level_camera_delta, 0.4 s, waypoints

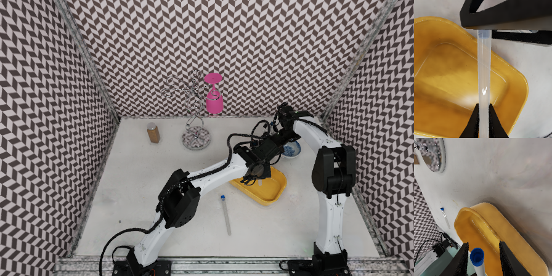R 218 774 542, -60 80 -4, 80 60 -2, 42. L 202 772 438, 34 88 33, 94 -32 -11, 12. Camera 878, -1 78 63, 100 1 0

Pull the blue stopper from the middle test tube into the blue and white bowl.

R499491501505501499499 L500500500500500500488
